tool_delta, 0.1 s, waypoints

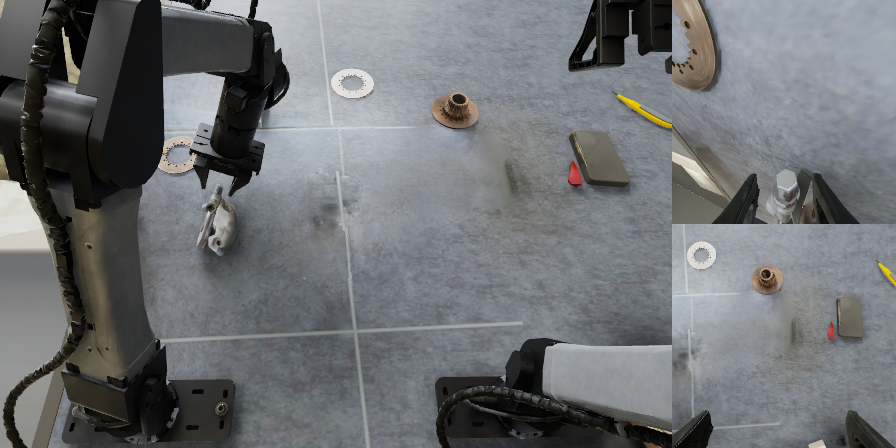R 285 242 323, 1 88 47, 100 0 -1, 93. L -184 520 370, -39 90 -18, 92 38 -7, 40. Camera 554, 1 87 50, 100 -1 0

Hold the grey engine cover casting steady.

R500500500 L501500504499501501499
